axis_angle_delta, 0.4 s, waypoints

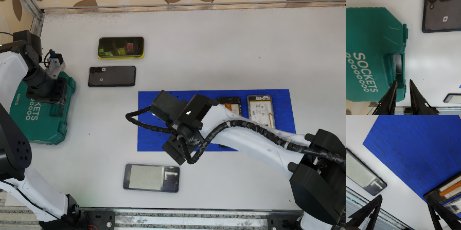R 218 5 83, 7 8 -99, 73 -68 0, 92. L 346 393 83, 0 0 -100, -4 -100 0, 27. Camera -1 -5 847, 36 7 -93, 2 -100 -6

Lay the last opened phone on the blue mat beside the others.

right position: -6.3 8.0 -1.1; rotation: -0.03 0.00 1.00 36.1; gripper: 9.3
left position: 0.0 0.0 0.0; rotation: 0.65 -0.25 0.72 0.1; gripper: 2.6
